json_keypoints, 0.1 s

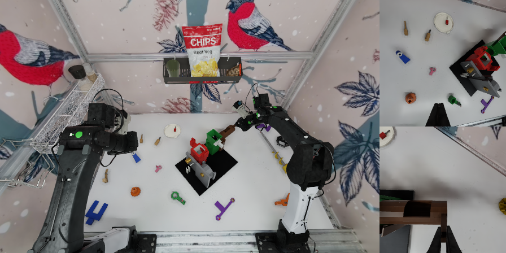R 518 -200 147, 45 40 -79, 64 -77 -2, 8. L 288 270 300, 49 -22 -84, 0 -97 25, 0. Camera -51 62 798, 65 0 -76, -1 -100 -1
{"right": {"points": [463.3, -248.4, 242.5, 508.9, -189.6, 147.5, 526.7, -210.8, 146.9]}, "left": {"points": [228.5, 296.6, 400.7, 287.6, 260.5, 302.2, 287.7, 279.9, 297.2]}}

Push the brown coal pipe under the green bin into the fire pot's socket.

{"right": {"points": [462.8, -245.4, 236.9, 511.8, -191.8, 140.8, 524.4, -207.3, 140.7]}, "left": {"points": [228.7, 296.5, 400.5, 287.9, 260.4, 302.0, 287.9, 279.8, 296.9]}}
